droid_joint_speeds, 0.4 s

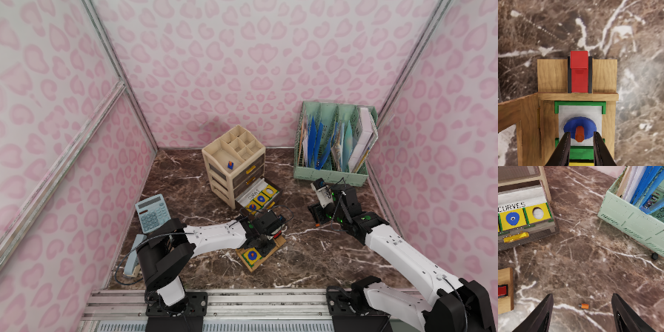R joints 20 63 40 -23 1 -7, 301 -198 152, 67 23 -71, 41 -91 9, 63. L joints -58 97 56 -29 -3 -8, 195 0 49, 22 -28 -93, -77 -63 1, 24. Camera -117 55 887, 64 1 -77, 0 -100 -1

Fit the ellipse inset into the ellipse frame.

[0.00, 0.00, 0.00, 0.00, 0.00, 0.00, 0.33, 0.00, 0.01, -0.01, 0.02, 0.00, 0.00, 0.75]
